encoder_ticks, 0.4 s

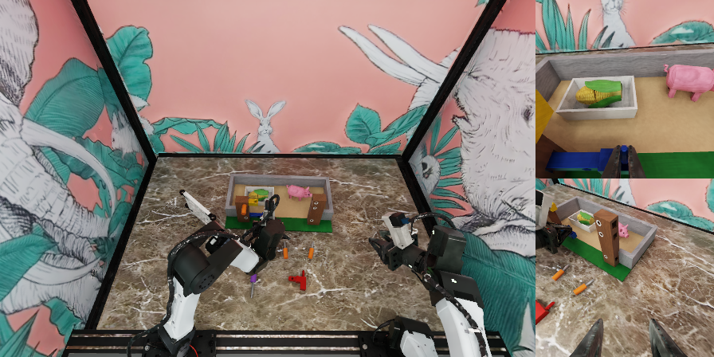R joints -13 40 35 -34 -38 -27, 245 -258 192, 73 45 -51, 52 -85 0, 43. L joints -49 116 46 46 -40 -14, 402 56 65, 95 -4 -31, -5 -100 -2, 8. Camera -106 61 884, 64 0 -77, 1 -100 1
1901,2498,2445,1656,1620,1741,43,1494,3366,2569,2571,1592,1885,8

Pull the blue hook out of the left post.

1901,2498,2445,1656,1620,1741,43,1479,3383,2604,2551,1603,1867,7
